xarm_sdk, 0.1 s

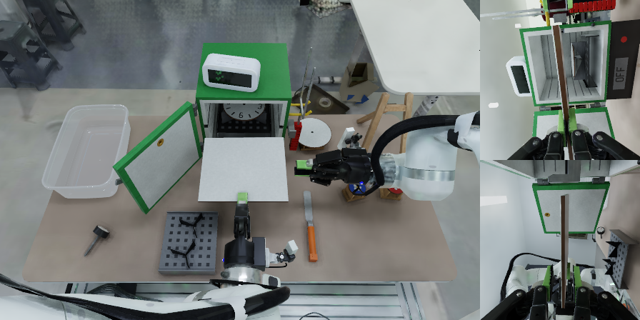R 414 -142 213, 3 100 0, 1 0 -100, 28. L 331 2 212, 100 -2 0, 0 -2 -100, 7. Camera 1 -1 867, 56 1 -83, 1 -100 -1
right.set_servo_cartesian([413.7, -142.2, 212.7, -89.8, -0.6, -1.7])
right.set_gripper_position(277)
left.set_servo_cartesian([330.9, 2.4, 211.7, -90.0, -1.3, -90.9])
left.set_gripper_position(70)

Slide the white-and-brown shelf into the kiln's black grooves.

right.set_servo_cartesian([412.6, -142.5, 213.7, -89.8, -0.6, -1.7])
right.set_gripper_position(289)
left.set_servo_cartesian([330.8, 2.5, 211.6, -90.0, -1.3, -90.9])
left.set_gripper_position(0)
